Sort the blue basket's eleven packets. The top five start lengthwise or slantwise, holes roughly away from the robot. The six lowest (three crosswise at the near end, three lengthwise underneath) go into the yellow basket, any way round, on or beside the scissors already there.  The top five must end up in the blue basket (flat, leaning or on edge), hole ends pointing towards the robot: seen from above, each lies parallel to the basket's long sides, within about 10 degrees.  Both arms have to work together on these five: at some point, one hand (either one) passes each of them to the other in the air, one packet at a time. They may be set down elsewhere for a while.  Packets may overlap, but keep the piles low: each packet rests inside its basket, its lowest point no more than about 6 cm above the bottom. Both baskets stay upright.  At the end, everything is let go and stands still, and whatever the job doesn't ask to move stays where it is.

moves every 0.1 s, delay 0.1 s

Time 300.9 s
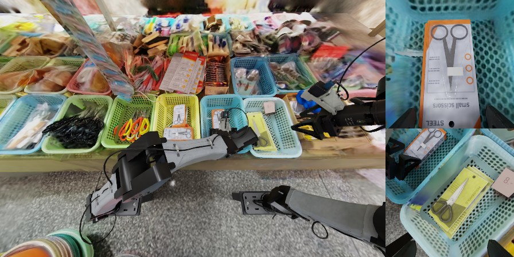C562 R592588301463585537571501570075 L534631316504567574600495500076

L489426494491506491500
L487417493488508488500
L480418492486509488500
L474423492485509488500
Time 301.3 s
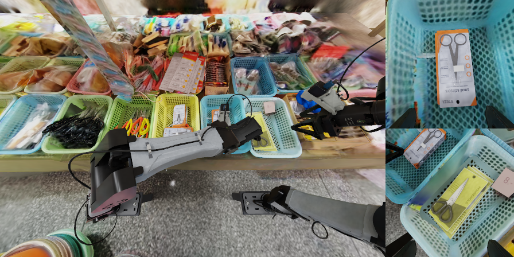C562 R592588301463585537571501570075 L528612311510575566600492495076

L473434489485510488500
L474442487485511488500
L481460488488509490500
L487475490490508493500
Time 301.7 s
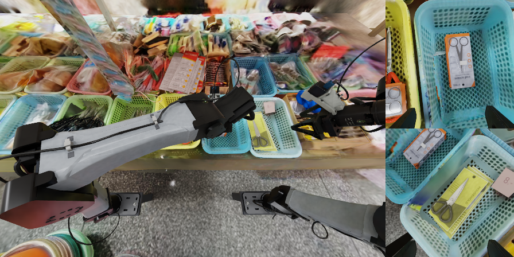C562 R592588301463585537571501570075 L519596309520582554598483490076

L491488491492506495500
L490492492493505496500
L490487494495504495500
L493482497497503495500
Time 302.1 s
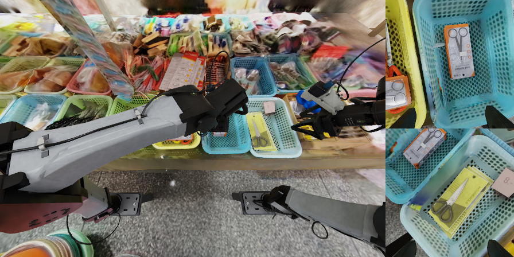C562 R592588301463585537571501570075 L518598307522586546597482486076

L495480498498502495500
L496482499499501495500
L497481500500500494500
L496481501500500495500
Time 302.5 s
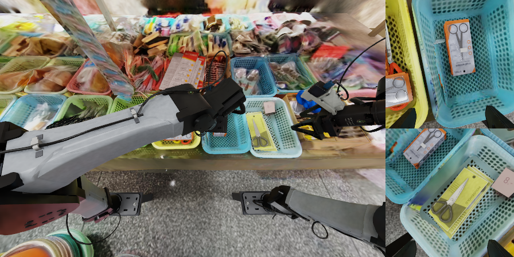C562 R592588301463585537571501570075 L517597306523586545597481485076

L497483501500500495500
L498489500500500497500
L500495500
hold
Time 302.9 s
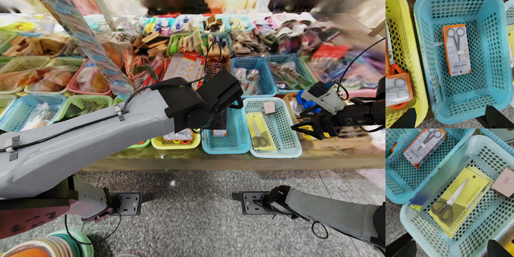C562 R592588301463585536571501570075 L516593306527585545596478485076

hold
hold
hold
hold
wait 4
